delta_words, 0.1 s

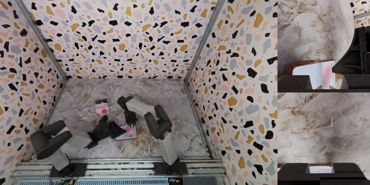R -27 846 381, 6 100 1, 98 -6 18, 11. L -81 847 341, 68 48 56, 53 -85 8, 15. Camera 870, 2 77 64, 100 -2 0

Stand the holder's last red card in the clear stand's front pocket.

R open 1 L away 1 tipaway 0 close 15
